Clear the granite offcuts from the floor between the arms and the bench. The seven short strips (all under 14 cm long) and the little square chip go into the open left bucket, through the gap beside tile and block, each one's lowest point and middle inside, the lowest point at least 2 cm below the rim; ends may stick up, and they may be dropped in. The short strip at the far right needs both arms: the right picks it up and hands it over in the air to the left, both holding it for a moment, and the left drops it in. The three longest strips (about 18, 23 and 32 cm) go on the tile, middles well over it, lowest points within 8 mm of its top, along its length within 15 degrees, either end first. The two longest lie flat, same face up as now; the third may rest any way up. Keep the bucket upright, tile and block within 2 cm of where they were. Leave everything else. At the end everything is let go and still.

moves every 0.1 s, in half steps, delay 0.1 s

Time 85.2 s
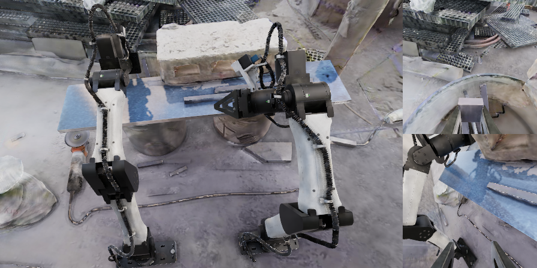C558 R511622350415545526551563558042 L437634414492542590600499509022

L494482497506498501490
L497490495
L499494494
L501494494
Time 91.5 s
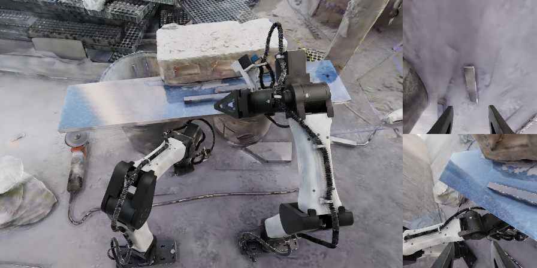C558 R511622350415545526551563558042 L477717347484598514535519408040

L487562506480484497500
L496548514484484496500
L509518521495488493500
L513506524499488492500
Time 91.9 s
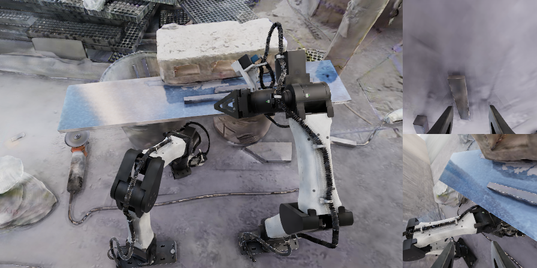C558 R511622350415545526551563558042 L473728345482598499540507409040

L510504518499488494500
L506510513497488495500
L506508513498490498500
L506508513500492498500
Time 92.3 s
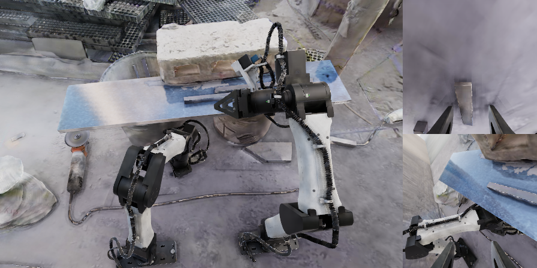C558 R511622350415545526551563558042 L473728347484599496543503410040

L508508513502492498500
L508508513503494496500
L508508513505494497500
L508508513505494497500
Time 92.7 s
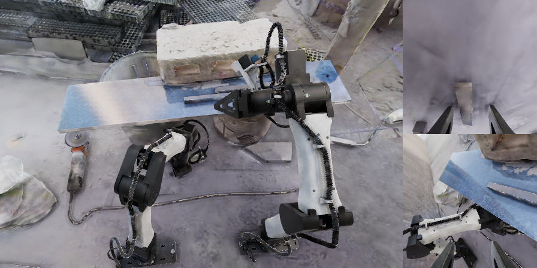C558 R511622350415545526551563558042 L473728347484599495543502410040

L508508513504494499500
L508506513505496497500
L508506513505496497500
L508506513505498497500
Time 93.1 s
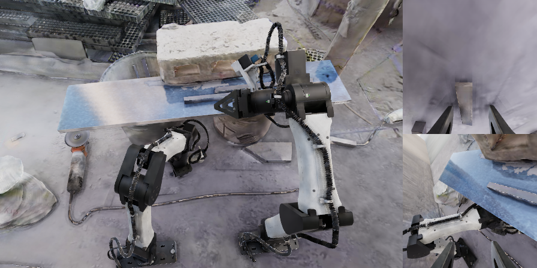C558 R511622350415545526551563558042 L473728346484599494545502411040

L508508513505498497500
L508508513505498497500
L508506513505498497500
L508506513505498497460
L508506513505498497460
L506506515506498499482
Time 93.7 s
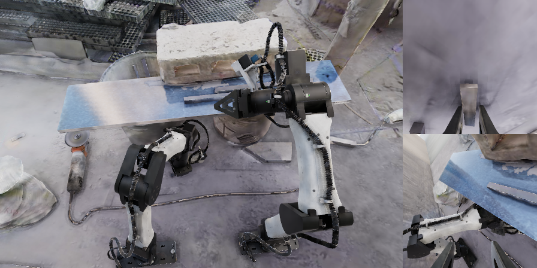C558 R511622350415545526551563558042 L473728346485599493545501411015

L504506513506498499490
L504506513506498499490
L504506513506498499490
L504496513506498499490
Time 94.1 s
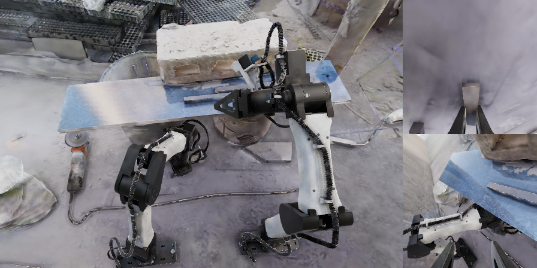C558 R511622350415545526551563558042 L473728346485599493546501411011

L504486513508500499490
L507490509524494501490
L507494505538488503490
L511472493542488502490
L514452486538488501490
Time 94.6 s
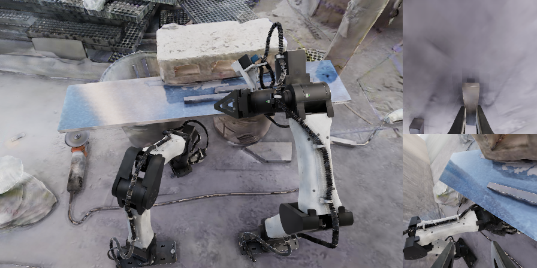C558 R511622350415545526551563558042 L473728346484599501549509413012

L520424472537488497490
L519394464541486494490
L513356461552484491490
L506336456556480490490
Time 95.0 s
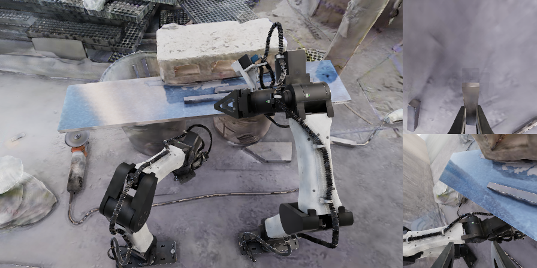C558 R511622350415545526551563558042 L478720341488598516554520418012

L493326451552476491490
L479328447548474490490
L465328459544472490490
L461318476546472486490
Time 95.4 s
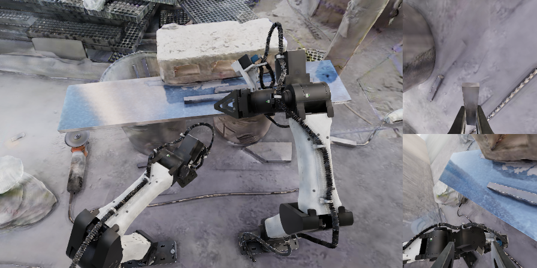C558 R511622350415545526551563558042 L480695335496592540564533431012

L458310494549472485490
L454310500549474483490
L449316507549474483490
L442316512549474481490
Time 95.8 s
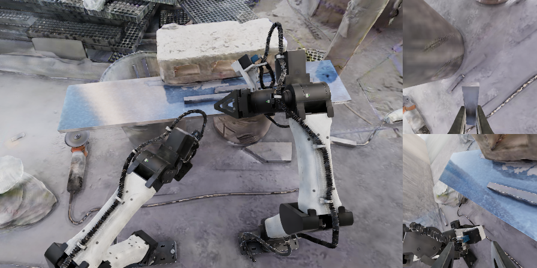C558 R511622350415545526551563558042 L479669336501581558575538446012

L430318521549470479490
L428316524552470475490
L428324540552472473490
L434334555552474473490
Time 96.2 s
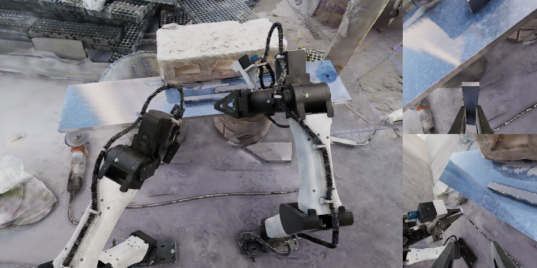C558 R511622350415545526551563558042 L470643342500566575586538467012

L443358589548478472490
L456372615548484472490
L459392634546488472490
L462400640546490472490
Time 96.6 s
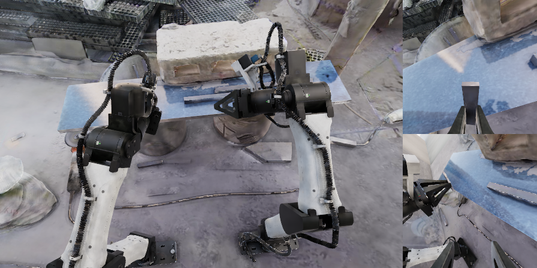C558 R511622350415545526551563558042 L459630358493556583594530487012

L464408642544492472490
L464410644544492472490
L460420644544492474490
L458432642542490474490
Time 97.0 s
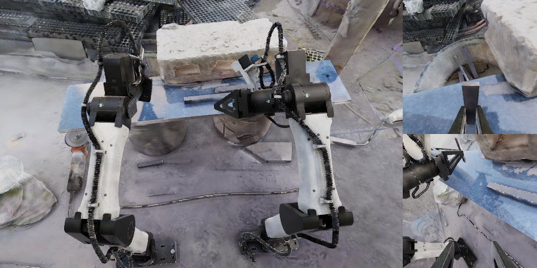C558 R511622350415545526551563558042 L451628383493550586598519497012

L459446634538490475490
L460454628536490477490
L466456600533492480490
L471452579530494484490
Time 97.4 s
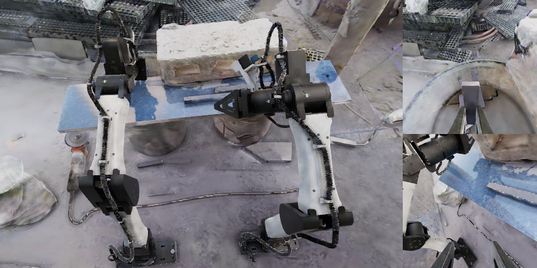C558 R511622350415545526551563558042 L443634407492546588600507505012

L486438540528498490490
L496420516529500494490
L502416498527500498490
L503416494526500500490
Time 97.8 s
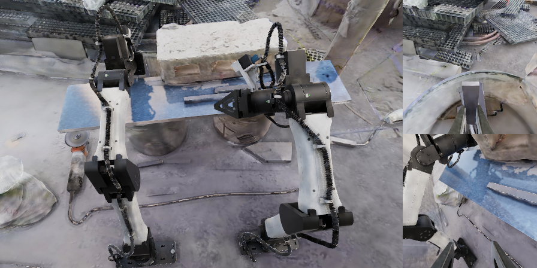C558 R511622350415545526551563558042 L440638415493545589600501508012

L503418494526500502490
L503424494524500503490
L503428492522500503490
L501438490518500502490
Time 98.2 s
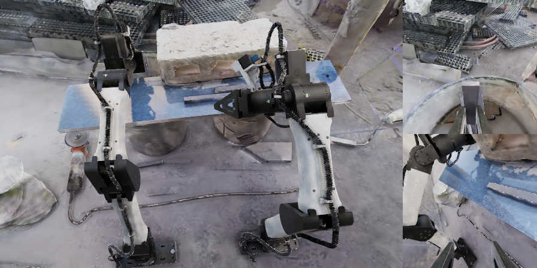C558 R511622350415545526551563558042 L440635416493541591600500508012

L502452488514500502490
L502466486508500501490
L502476486
L501490492
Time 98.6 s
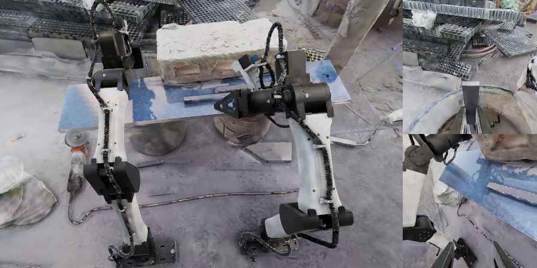C558 R511622350415545526551563558042 L440628415492535593600500508012

L502504498
L502512502
L502514502
L502514502
L500514502
L500514502
L500512502
L500512502
L500512502
L500512502496500499520
L500512502496500499520
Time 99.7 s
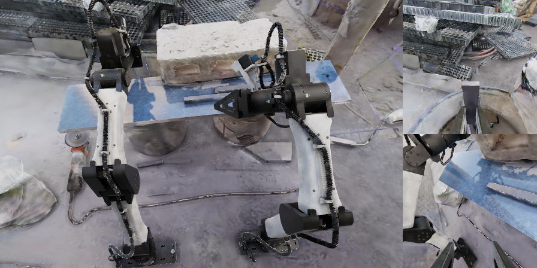C558 R511622350415545526551563558042 L440626414492534594600500508013

L498512502496500499516
L500512502
L500512502
L500510502
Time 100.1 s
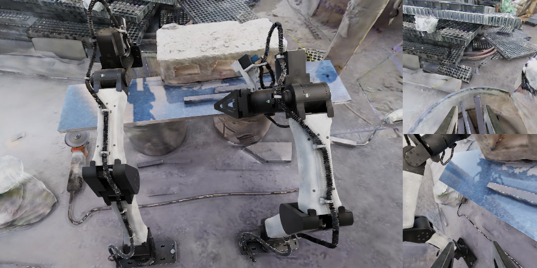C558 R511622350415545526551563558042 L440626414492534594600500508030

L493506461493496493510
L487500421488492484510
L478492370485488474506
L469464332490484468500
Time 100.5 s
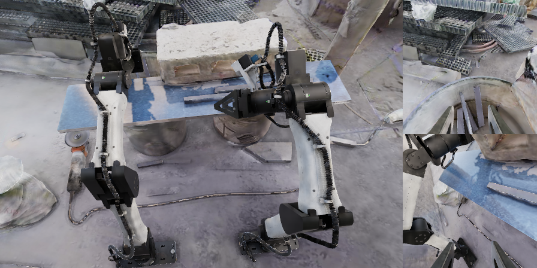C558 R511622350415545526551563558042 L440631410492541591599497510039

L468454312495482465500
L474464313493482463500
L482494322489482460500
L488524329484484457500
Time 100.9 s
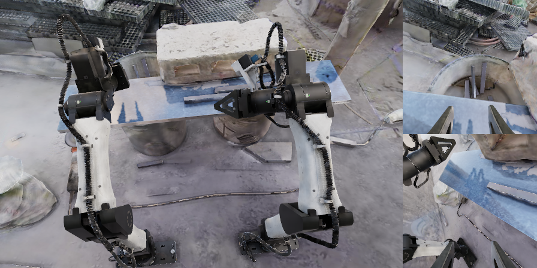C558 R511622350415545526551563558042 L434623381489544589596483520040

L491548333480482455500
L495554332480480455500
L500574340479478451500
L503592349477476448500
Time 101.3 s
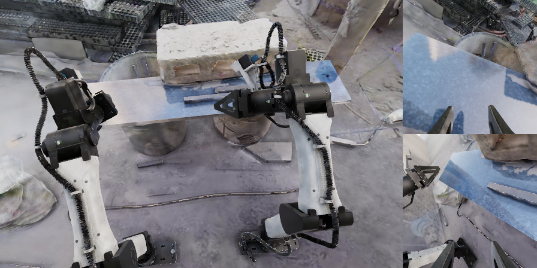C558 R511622350415545526551563558042 L430628355487552584588467534040

L503626379473474444500
L503650408472474440500
L504666442472474440500
L503668466472474442500
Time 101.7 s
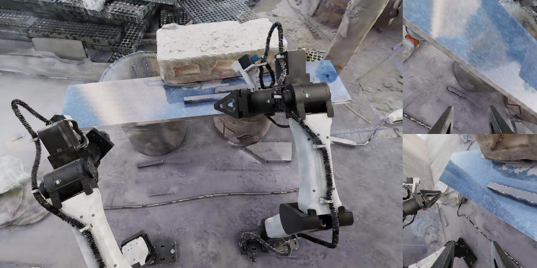C558 R511622350415545526551563558042 L428647335488566574570453553040

L506662487475474444500
L502654500479470449500
L498650516482468453500
L494650527482466455500
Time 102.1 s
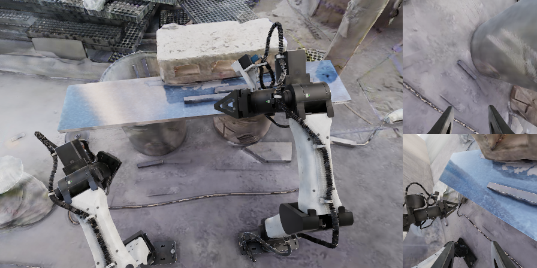C558 R511622350415545526551563558042 L429676330500581558546449572040

L497650536480462455500
L502650543478460455500
L512636560472452456500
L522628574466448453500
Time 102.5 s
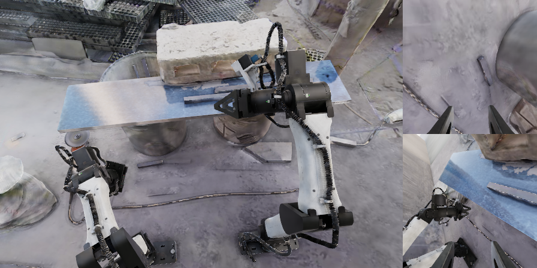C558 R511622350415545526551563558042 L429703332511590543519456588040

L525578584467448461500
L520530588468446471500
L506488572484460486500
L501484536491472495500
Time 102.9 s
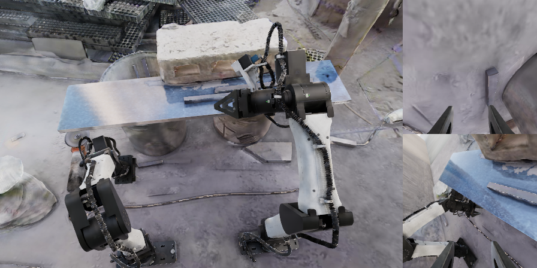C558 R511622350415545526551563558042 L434716345522593530492471595040

L499502494488482496500
L500508486488490496500
L498508486490492499500
L500508486490496499500
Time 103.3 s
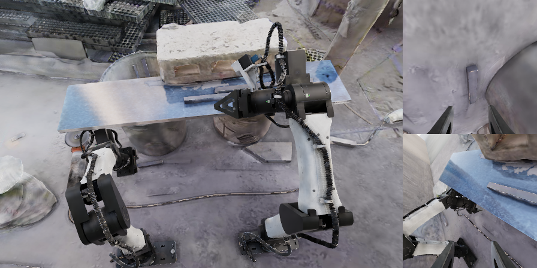C558 R511622350415545526551563558042 L434714349522592532484471594040

L500508486490498499500
L500508486492498499500
L501504492
L501500496
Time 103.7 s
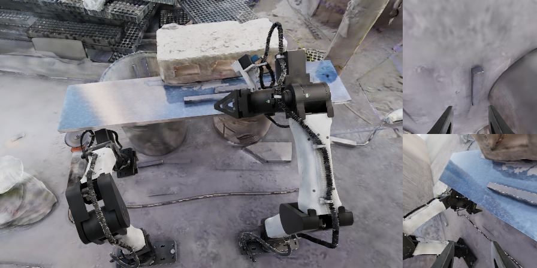C558 R511622350415545526551563558042 L434715348522593529482474595040

hold
hold
hold
hold
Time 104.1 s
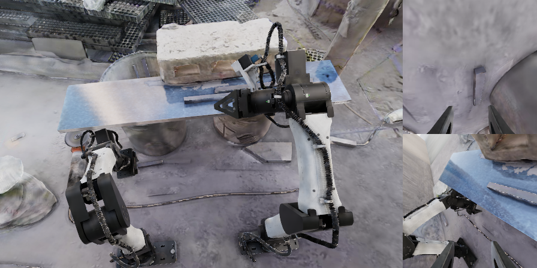C558 R511622350415545526551563558042 L434715347522593528482475595040

L505518523
L510536542
L508546546
L506542543506498503500
L499524538511498506500
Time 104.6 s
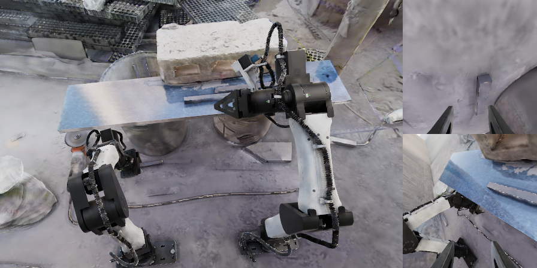C558 R511622350415545526551563558042 L436721349524594523482481596040

L496518532511498506500
L497518524510500503500
L500522516506500503500
L500524512
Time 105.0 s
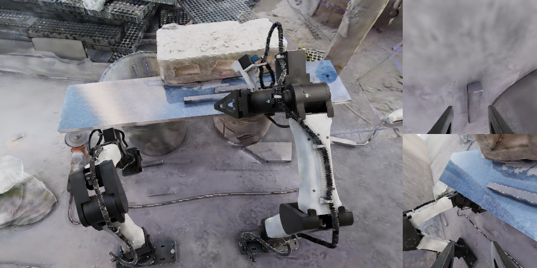C558 R511622350415545526551563558042 L436724352522594526481478596040

L503524508
L503520506
L504518503
L504514501
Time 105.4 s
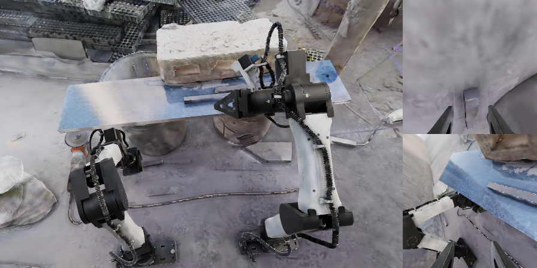C558 R511622350415545526551563558042 L435725353521594527481477595040

L504514499
L504514499
L504514499
L504512501
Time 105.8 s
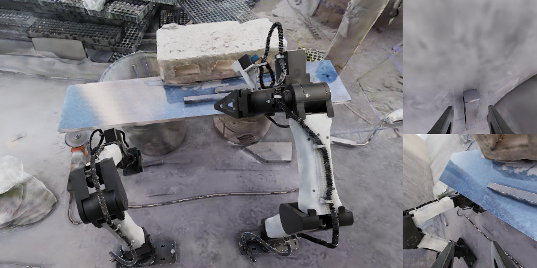C558 R511622350415545526551563558042 L435726353521594527481477595040

L504506503
L501502504
hold
hold
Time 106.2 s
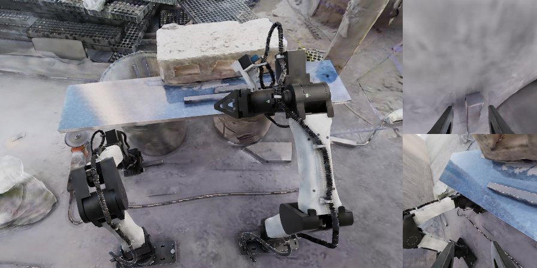C558 R511622350415545526551563558042 L436727353521594527481477595040

L500500502502500500461
L500500500502500500461
L500500498500500500482
L500500498500500500486
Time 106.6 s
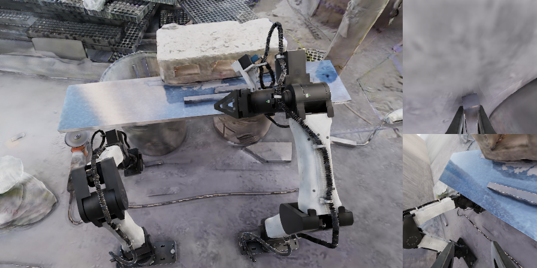C558 R511622350415545526551563558042 L436727354521594528481475595015

L500500498500500500486
L500500498500500500486
L500488498
L500478500498500498490
L501462496
L499448494502500500490
L494442471512504504490
L488436454521508507490
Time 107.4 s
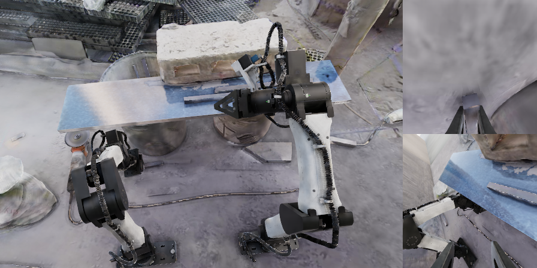C558 R511622350415545526551563558042 L436726353521594527481477595015

L485422431530516514490
L476414426538520519490
L474378438545528528490
L479350451546536535490
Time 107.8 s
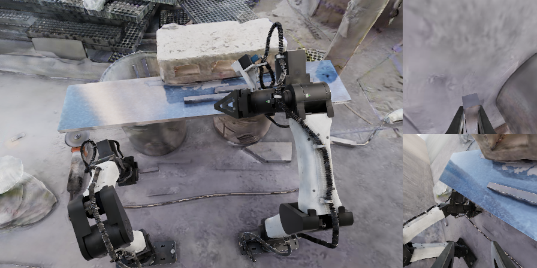C558 R511622350415545526551563558042 L433716341514591539487463592015

L489330464543540536490
L496326469537542536490
L501316480533542537490
L504310484533540537490
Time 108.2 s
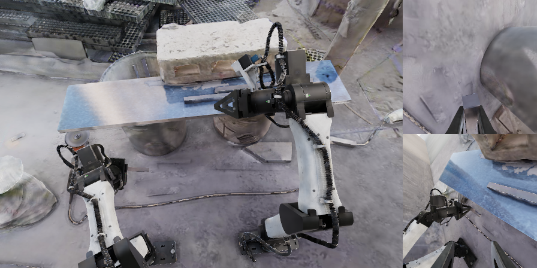C558 R511622350415545526551563558042 L429693336503583556509444582015

L512310484533540539490
L517312482533538539490
L522312485533536541490
L524310489532536543490
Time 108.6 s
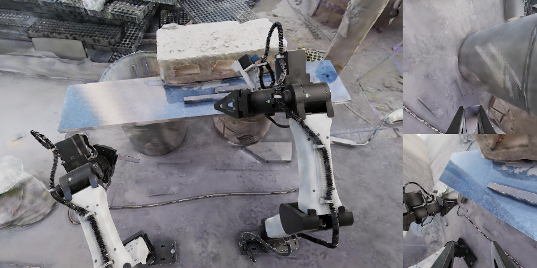C558 R511622350415545526551563558042 L428665336497573568533436570015

L525310495534536545490
L528312504532536549490
L525324526531536551490
L526330546531536555490
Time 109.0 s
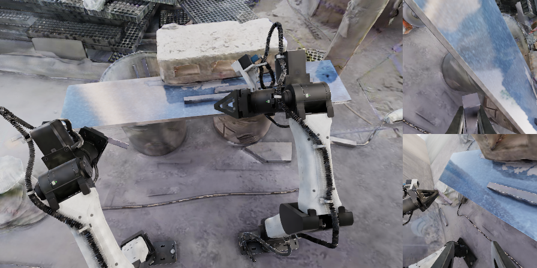C558 R511622350415545526551563558042 L429637337492559580556437553015

L516350575530530557490
L507362598530526561490
L497388625530520563490
L488396644534516563490
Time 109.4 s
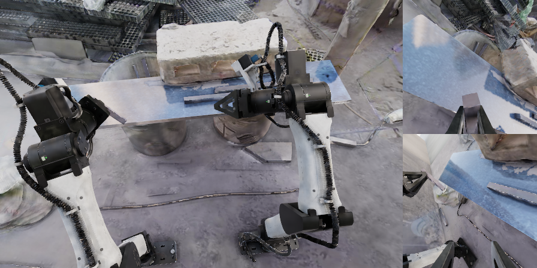C558 R511622350415545526551563558042 L433619351495550586578447535015

L486412656538514564490
L488414660540512562490
L490424660542510562490
L494426661544508561490
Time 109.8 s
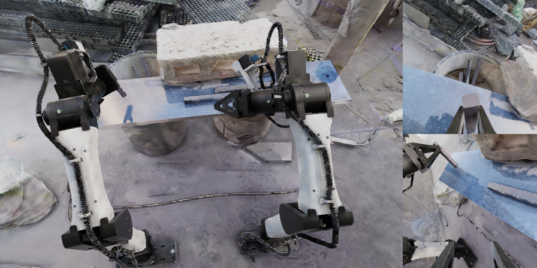C558 R511622350415545526551563558042 L433618377494545589591467523015

L495440651543508556490
L494446645541506554490
L494446618540504548490
L495442596539504542490
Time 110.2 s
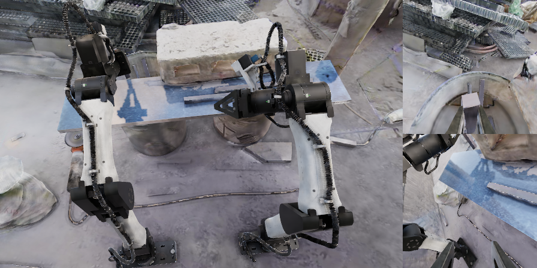C558 R511622350415545526551563558042 L434624402491538592598486516015

L495426554536502529490
L495410523533502521490
L495402505532500515490
L496404499531500512490
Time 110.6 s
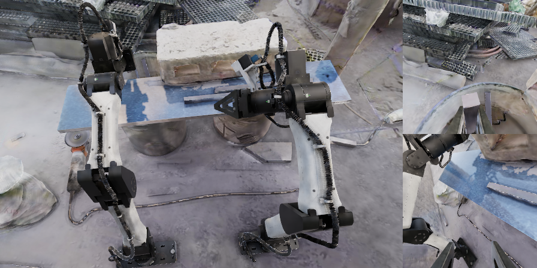C558 R511622350415545526551563558042 L433627412489534593599496513015

L496418499527500510490
L496428499525500510490
L498434500521500507490
L498450498516500504490
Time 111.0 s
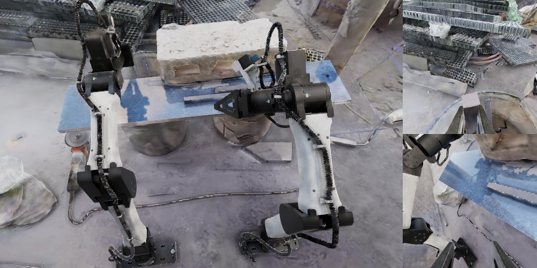C558 R511622350415545526551563558042 L433621412488527595599499513015

L498468498510500503490
L498492500
L498508500
L498510500
